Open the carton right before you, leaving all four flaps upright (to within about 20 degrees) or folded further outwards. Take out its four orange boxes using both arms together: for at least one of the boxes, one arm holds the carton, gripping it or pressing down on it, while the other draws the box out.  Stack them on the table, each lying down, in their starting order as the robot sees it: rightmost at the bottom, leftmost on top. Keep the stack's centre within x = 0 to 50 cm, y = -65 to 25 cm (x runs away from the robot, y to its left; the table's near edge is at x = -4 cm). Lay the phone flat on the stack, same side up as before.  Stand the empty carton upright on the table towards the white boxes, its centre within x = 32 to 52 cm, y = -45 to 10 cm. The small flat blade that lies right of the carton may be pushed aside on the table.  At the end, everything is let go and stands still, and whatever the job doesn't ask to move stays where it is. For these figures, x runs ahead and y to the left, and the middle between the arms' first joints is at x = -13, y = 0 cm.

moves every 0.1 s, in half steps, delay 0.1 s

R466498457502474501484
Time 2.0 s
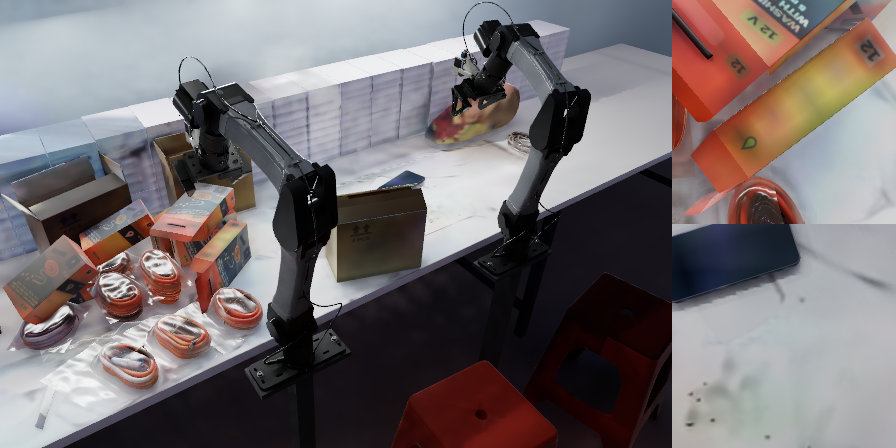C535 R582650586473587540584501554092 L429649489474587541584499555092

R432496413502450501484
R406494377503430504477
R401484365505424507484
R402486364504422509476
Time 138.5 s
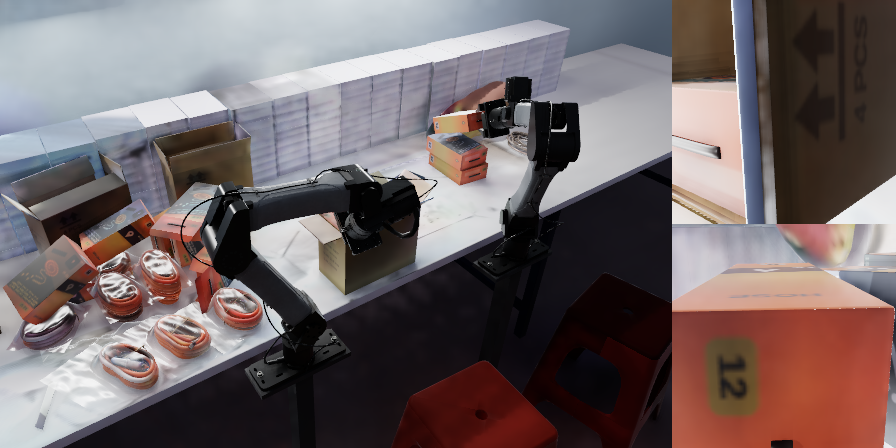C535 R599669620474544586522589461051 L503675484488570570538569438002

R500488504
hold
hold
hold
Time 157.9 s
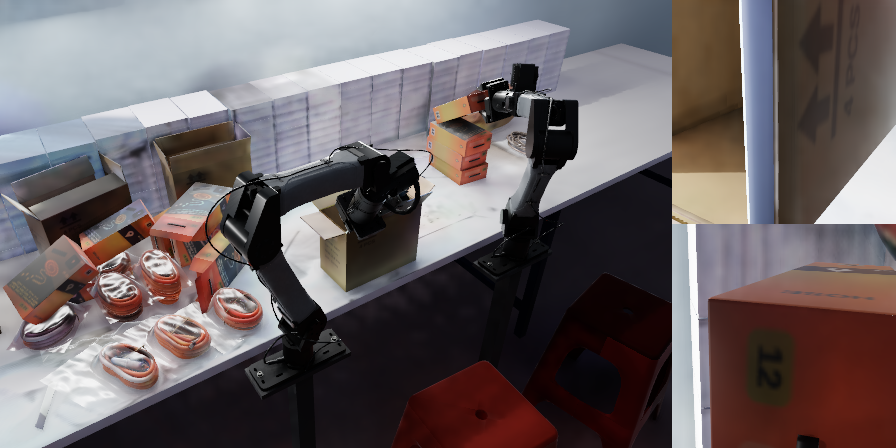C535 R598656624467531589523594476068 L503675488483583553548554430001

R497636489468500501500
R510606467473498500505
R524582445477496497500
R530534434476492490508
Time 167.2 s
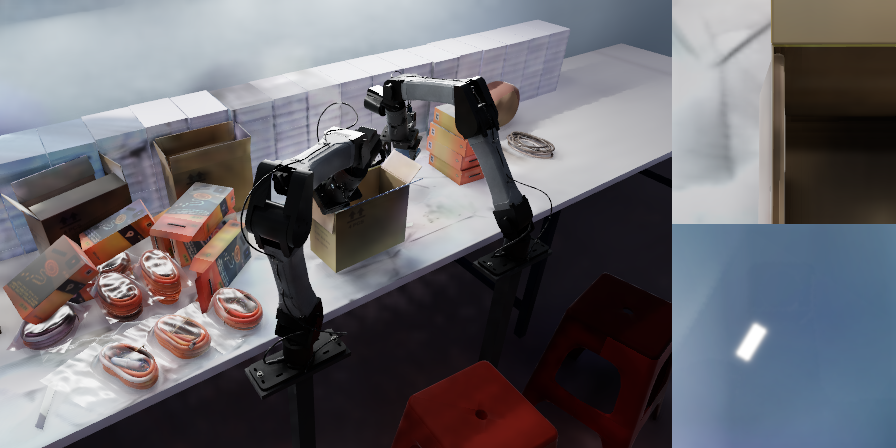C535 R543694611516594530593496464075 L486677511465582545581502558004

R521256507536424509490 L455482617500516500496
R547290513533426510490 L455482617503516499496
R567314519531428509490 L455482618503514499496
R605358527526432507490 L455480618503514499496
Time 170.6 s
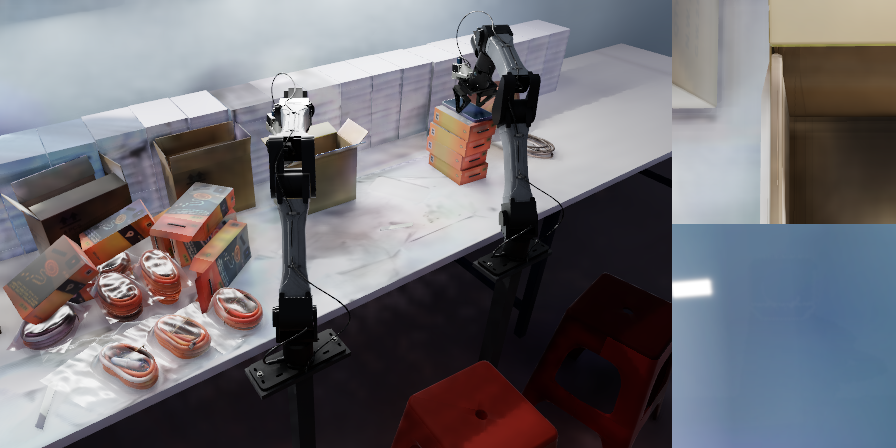C535 R596670636485595528587499550077 L456684574467582547585504552005

R489498490497500501514 L499502497501502494523
R489490490499500502507 L494488499504500497512
R489462490508500506500 L488470501504498500509
R489432490517500511500 L487450503507496504500
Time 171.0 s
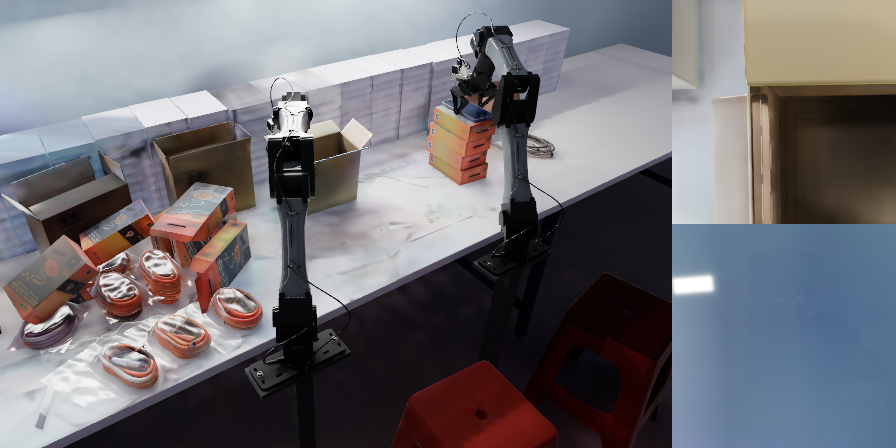C535 R596671636485595527587499550091 L457687573473585545587501550031

R493398461522500514500 L486412502509496505500
R498362429527500516500 L486378506513496505500
R502348404527500514500 L488362476515496506500
R509346392528500512500 L489364443517496506500
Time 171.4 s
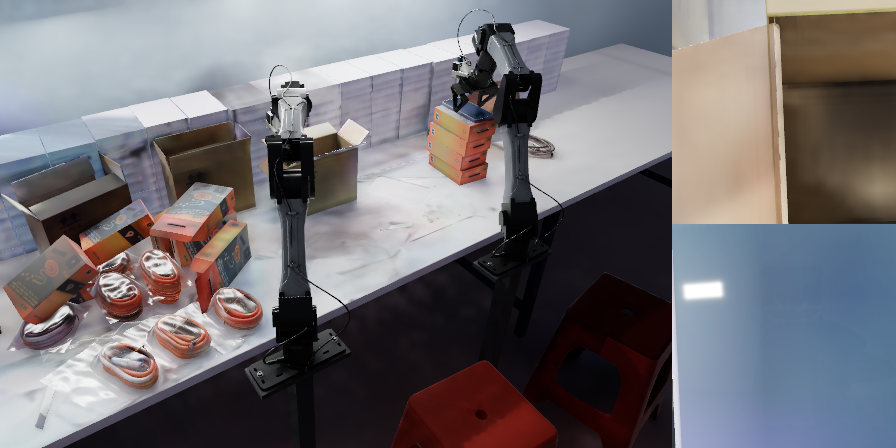C535 R595666632481594529586501550092 L458678570475587543587501549033

R507378409522500509500 L489376425512496506500
R504414428517500506500 L489364420517496506500
R502444454511500506500 L488380440519494507500
R501456464509502505500 L488410453514494507500
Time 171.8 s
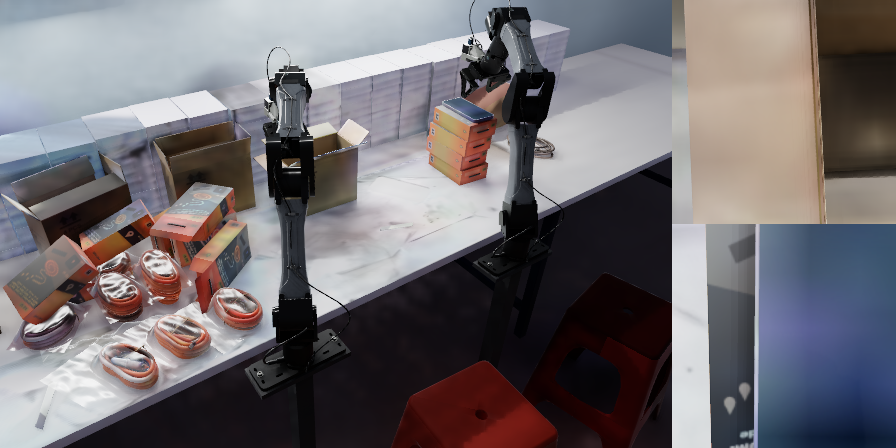C535 R597652622479591536586500551092 L459665560475586544587500549033

R500456469509502505500 L486442470510494507500
R501456471511502506500 L487456482510494507500
R500454473511502506500 L485456485510494507500
R500454473512502504500 L486450488512494506500
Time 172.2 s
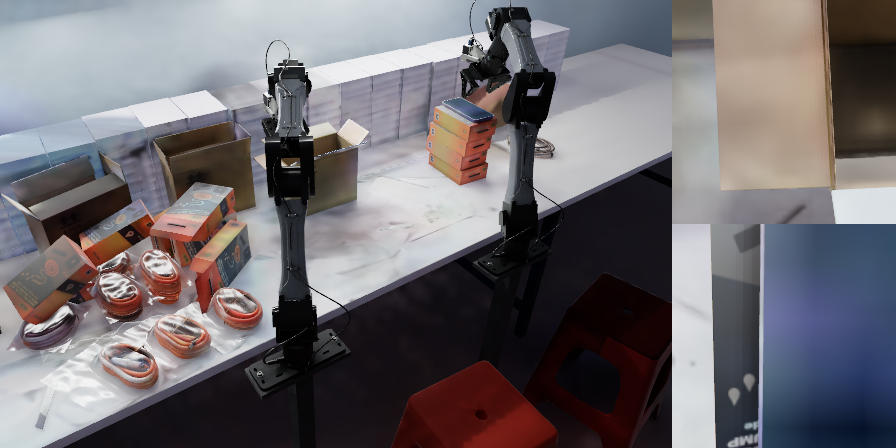C535 R597652621478591535586501551092 L459662557475586544587500549033

R499454475512502504500 L486448488514494507500
R498462481510502503500 L485448490514494507500
R499478488505502503500 L485452490512494506500
R500492500 L487468495508494506500
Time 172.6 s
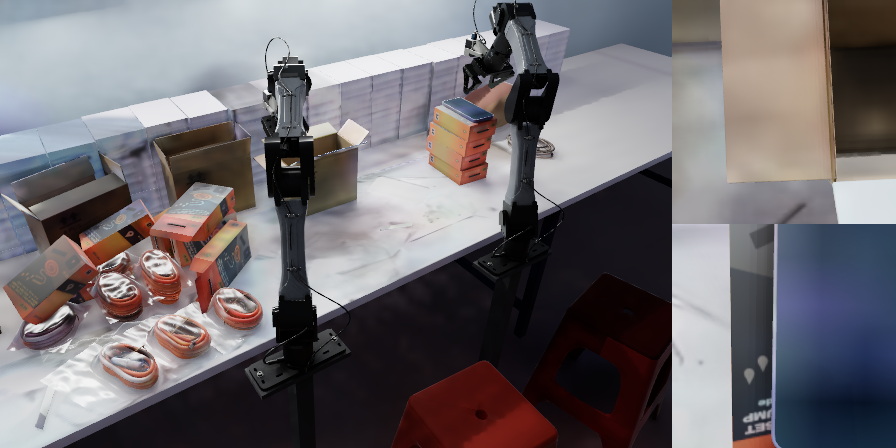C535 R597647618477589539586500551092 L459659556474585546587500549033

L488484501504496505500
R500500504 L492492503
R500504504 L495496502
R500504504 L499496502
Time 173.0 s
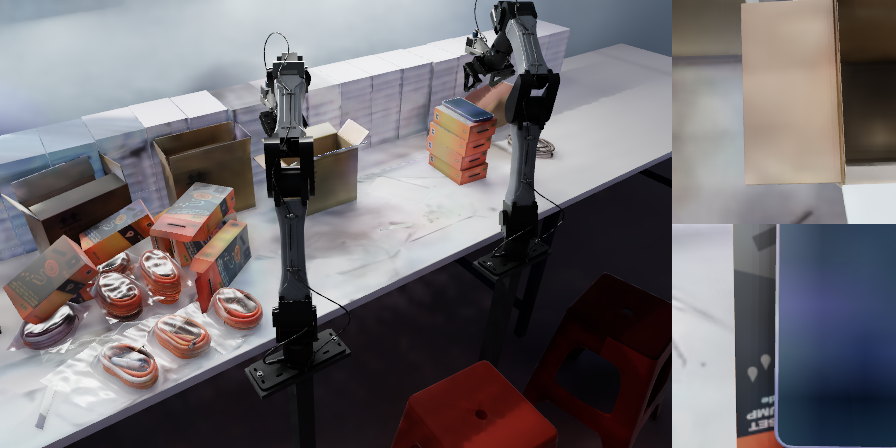C535 R597646618477589540586500551092 L457656555472583548586500550033

R501504503
R500504504
R501504503 L502506501
R501504503 L502506501
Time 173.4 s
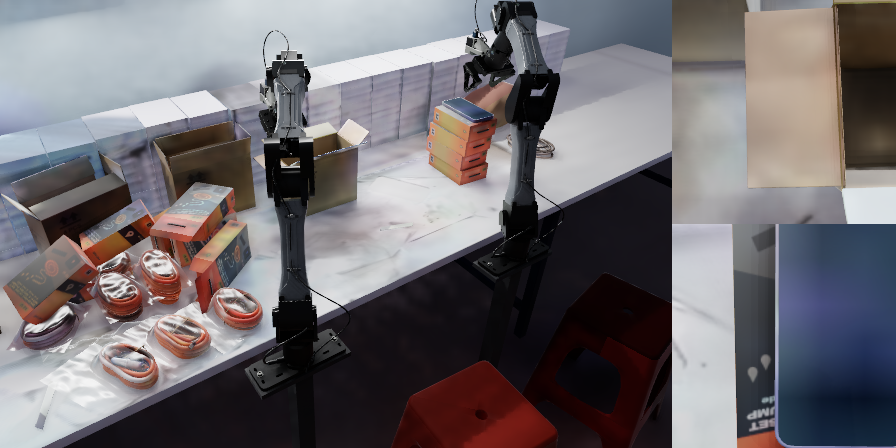C535 R597646618477589540586500550092 L457655555471583549586500551033

R501504503 L501506503
R501504503 L501506503
R501504503 L501506503
R501504503 L501508503
R501504503 L501508503
R501504503 L501508503
R499504502 L501508503
L501508503
L501508503
L502508501
L502506501
L502504501
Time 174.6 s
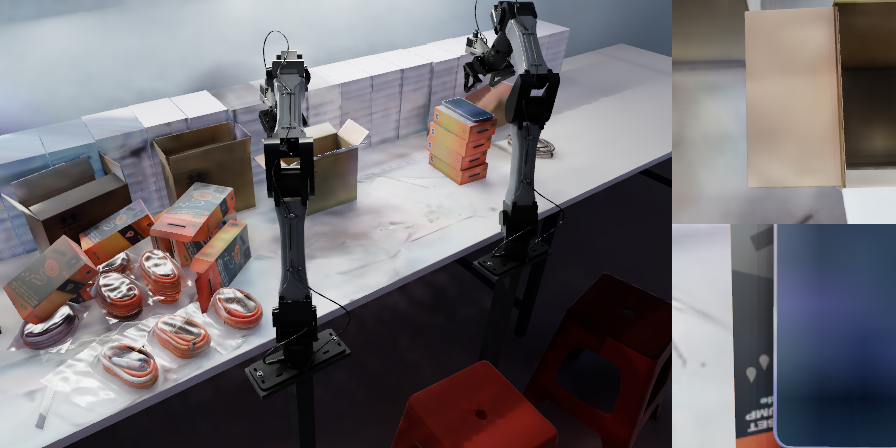C535 R597646618477589540587500550092 L457655555471583548586500551033

L502504501
hold
hold
hold
hold
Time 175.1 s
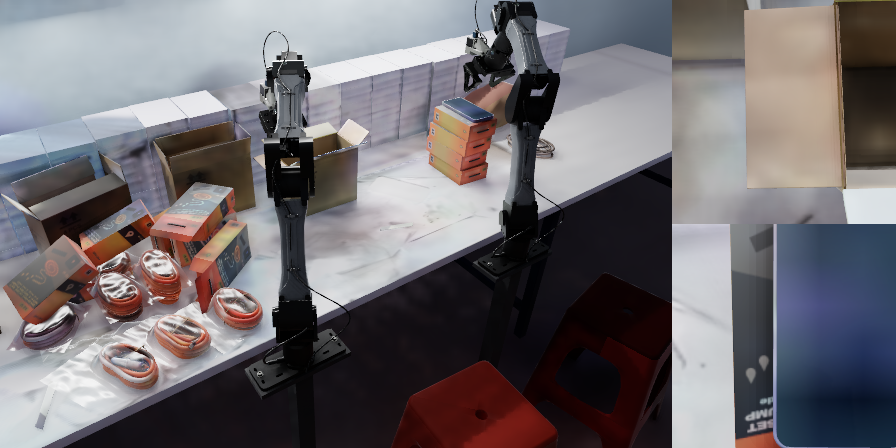C535 R597646618477589540587500550092 L457656556471583548586500551033

hold
hold
hold
hold
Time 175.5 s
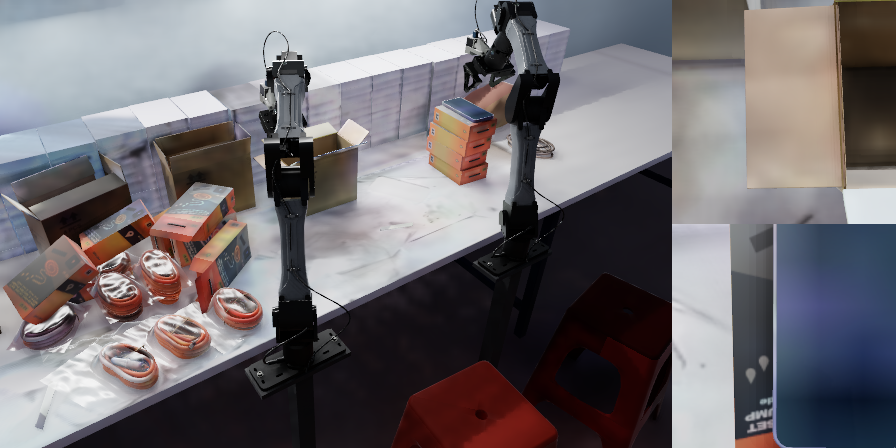C535 R597646618477589540587500550092 L457656556471583548586500551033

hold
hold
hold
hold
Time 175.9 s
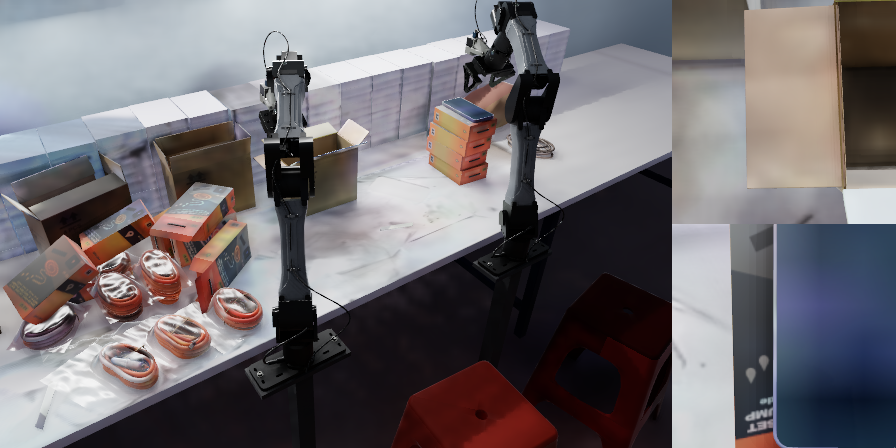C535 R597646618477589540587500550092 L457656556471583548586500551033

done
